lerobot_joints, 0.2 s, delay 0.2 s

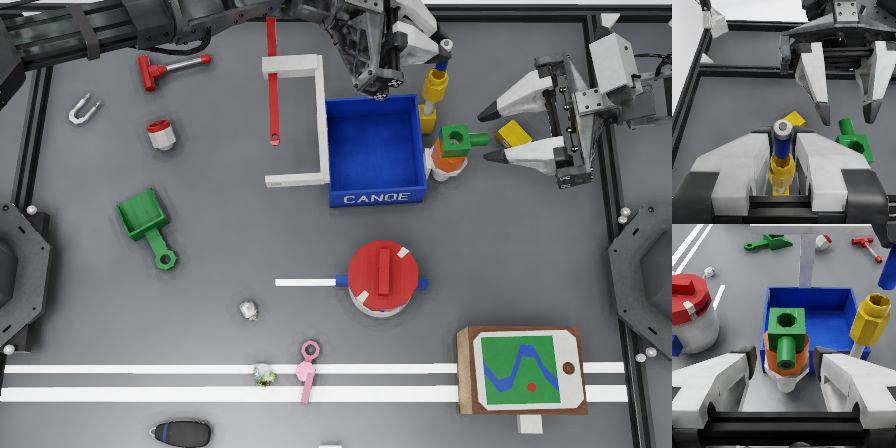R joints -66 -8 63 93 59 -142, 155 -195 142, -7 93 -37, 100 8 1, 45. L joints 30 27 -8 -67 29 78, 234 -128 210, 0 -89 -46, -100 -1 1, 13. Camera -158 -16 821, 29 1 -96, 0 -100 -1
{"right_j1.pos": -66.0, "right_j2.pos": -7.7, "right_j3.pos": 63.3, "right_j4.pos": 92.9, "right_j5.pos": 58.8, "right_j6.pos": -142.2, "right_grip.pos": 69, "left_j1.pos": 30.1, "left_j2.pos": 26.9, "left_j3.pos": -7.6, "left_j4.pos": -67.5, "left_j5.pos": 28.9, "left_j6.pos": 78.5, "left_grip.pos": 21}

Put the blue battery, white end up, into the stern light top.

{"right_j1.pos": -66.0, "right_j2.pos": -7.7, "right_j3.pos": 63.3, "right_j4.pos": 92.9, "right_j5.pos": 58.8, "right_j6.pos": -142.2, "right_grip.pos": 71, "left_j1.pos": 30.1, "left_j2.pos": 27.7, "left_j3.pos": -7.5, "left_j4.pos": -67.7, "left_j5.pos": 28.9, "left_j6.pos": 78.6, "left_grip.pos": 0}
